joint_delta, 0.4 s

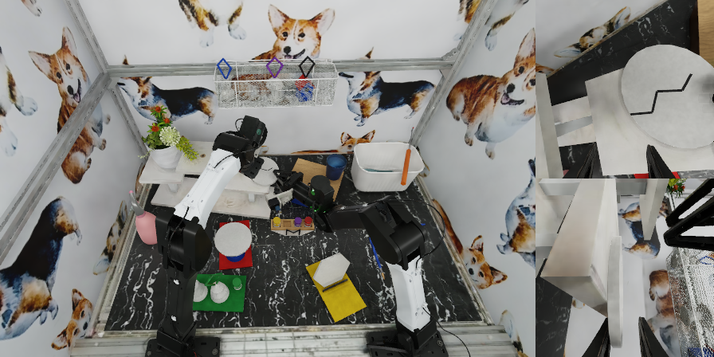R joints 29 124 69 56 -16 -90, 491 29 175, 69 72 1, -1 -1 100, 25. L joints -24 120 126 -65 -16 10, 484 131 233, 57 4 -82, -41 -86 -32, 44. Camera -129 67 884, 65 -1 -76, -3 -100 -1

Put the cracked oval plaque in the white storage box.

R501509512489502498501 L500500500500500500499
